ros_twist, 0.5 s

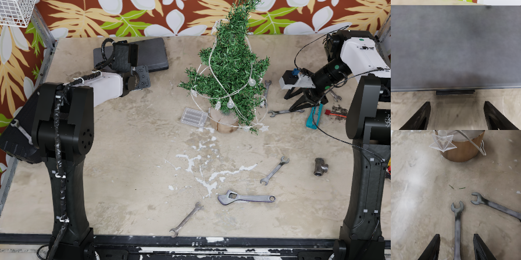R 441 -232 50, -12 63 -77, 99 17 -2, 41. L 563 248 25, 67 11 -74, 17 -99 1, 63. Camera -119 1 853, 50 5 -86, 2 -100 -4

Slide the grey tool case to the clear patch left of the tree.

right_twist: {linear: {x: 0.001, y: 0.000, z: 0.000}, angular: {x: 0.00, y: 0.00, z: 0.00}}
right_gripper: {position: 0.040}
left_twist: {linear: {x: 0.019, y: 0.004, z: -0.012}, angular: {x: -0.01, y: 0.00, z: 0.01}}
left_gripper: {position: 0.063}
